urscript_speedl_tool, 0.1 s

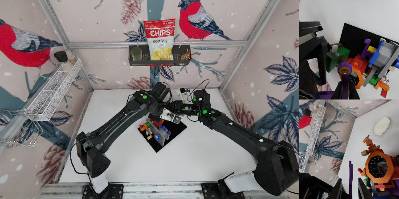R 93 552 415, -88 30 36, 42 86 30, 27. L 72 563 372, 40 86 30, -46 47 -75, 10. Camera 798, -1 76 65, 100 1 0

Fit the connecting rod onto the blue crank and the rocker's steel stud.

speedl(in_tool([-0.005, 0.006, 0.031, -0.03, -0.01, 0.03]), a=5) # right
rq_move(181) # right
speedl(in_tool([0.000, 0.000, 0.000, 0.00, 0.00, 0.00]), a=5) # left
rq_move(255) # left
